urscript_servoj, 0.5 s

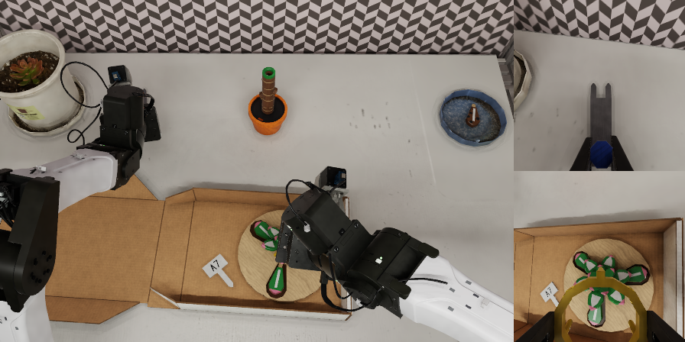R joints 49 78 57 -39 13 50, 250 -80 136, 48 22 -85, -3 -96 -27, 75. L joints -11 119 70 14 -18 -12, 544 248 58, 81 14 -56, 18 -98 0, 16. Camera -1 -5 851, 46 1 -89, 1 -100 0
servoj([0.8480, 1.3531, 0.9932, -0.6798, 0.2278, 0.8807]) # right
rq_move(50) # right
servoj([-0.1936, 2.0788, 1.2169, 0.2412, -0.3134, -0.2156]) # left
rq_move(212) # left

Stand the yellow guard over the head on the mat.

servoj([0.8394, 1.3270, 1.0782, -0.7700, 0.2207, 0.8694]) # right
rq_move(92) # right
rq_move(239) # left
